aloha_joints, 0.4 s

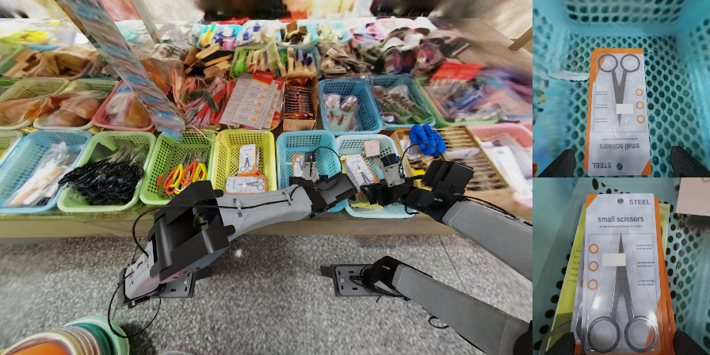R joints -27 73 28 -13 -23 -37, 282 -382 71, 62 12 -77, 26 -96 6, 75. L joints -67 136 103 -28 -41 -58, 311 -151 66, 74 -9 -66, -2 -99 11, 76. Camera 54 -11 575, 46 0 -89, -1 -100 -1
[-1.173, 2.371, 1.800, -0.495, -0.715, -1.014, 0.82, -0.476, 1.271, 0.496, -0.221, -0.398, -0.645, 0.82]

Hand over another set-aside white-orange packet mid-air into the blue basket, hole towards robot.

[-1.174, 2.379, 1.812, -0.501, -0.712, -1.016, 0.82, -0.476, 1.271, 0.496, -0.221, -0.398, -0.645, 0.80]
